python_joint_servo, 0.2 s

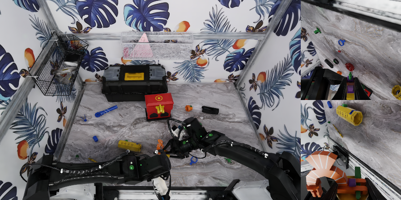R joints 40 77 44 -21 -43 52, 169 -13 145, -11 80 -60, -2 -60 -80, 41. L joints -79 70 48 -31 -11 94, 98 -10 158, 31 -55 -78, -9 80 -60, 13. Camera -122 54 900, 63 1 -78, 1 -100 0
right.servo_j([0.697, 1.350, 0.767, -0.358, -0.747, 0.911])
right.gripper.move(0.041)
left.servo_j([-1.372, 1.221, 0.843, -0.533, -0.194, 1.645])
left.gripper.move(0.013)

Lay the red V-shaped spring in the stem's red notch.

right.gripper.move(0.000)
left.servo_j([-1.372, 1.221, 0.842, -0.531, -0.194, 1.645])
left.gripper.move(0.026)
